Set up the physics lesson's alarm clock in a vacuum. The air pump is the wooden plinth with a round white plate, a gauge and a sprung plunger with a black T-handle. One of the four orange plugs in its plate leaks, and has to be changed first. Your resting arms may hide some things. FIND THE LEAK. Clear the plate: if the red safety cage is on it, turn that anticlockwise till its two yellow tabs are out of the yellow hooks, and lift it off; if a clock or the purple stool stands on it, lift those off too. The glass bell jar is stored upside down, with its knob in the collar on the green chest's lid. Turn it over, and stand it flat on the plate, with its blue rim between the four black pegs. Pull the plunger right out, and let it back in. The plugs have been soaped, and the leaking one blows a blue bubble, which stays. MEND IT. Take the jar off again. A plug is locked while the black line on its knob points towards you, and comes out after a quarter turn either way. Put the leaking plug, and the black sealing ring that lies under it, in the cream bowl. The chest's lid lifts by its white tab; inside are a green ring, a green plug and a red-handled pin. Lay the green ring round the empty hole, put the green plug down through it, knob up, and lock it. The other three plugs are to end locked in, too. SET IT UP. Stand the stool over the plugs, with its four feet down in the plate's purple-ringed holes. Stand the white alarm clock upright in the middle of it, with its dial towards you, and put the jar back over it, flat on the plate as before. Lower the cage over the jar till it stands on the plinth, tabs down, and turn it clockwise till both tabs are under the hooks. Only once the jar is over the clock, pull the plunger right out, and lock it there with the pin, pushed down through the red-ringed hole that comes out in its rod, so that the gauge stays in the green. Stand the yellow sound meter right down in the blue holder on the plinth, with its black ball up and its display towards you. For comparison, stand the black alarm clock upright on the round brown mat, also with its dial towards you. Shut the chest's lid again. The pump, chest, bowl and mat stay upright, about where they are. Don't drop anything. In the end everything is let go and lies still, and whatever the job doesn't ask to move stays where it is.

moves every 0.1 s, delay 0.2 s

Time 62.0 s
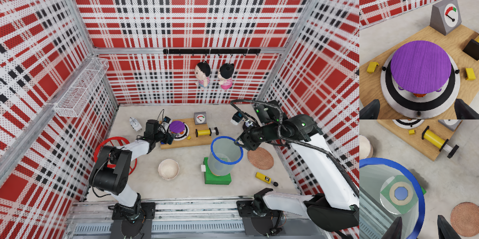C549 R568637341467587537574499568044 L490683389552553568580499440090

L508501505504503499500
L507499504503503499500
L506498502503503499500
L506497501502503499500
L506498501502503499500
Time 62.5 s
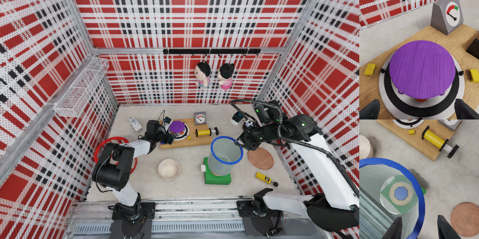C549 R568637341467587537574499568044 L490685390552552568580500439090

L506498501502503499500
L505498501502502499500
L504498500
L503498500
L502499500
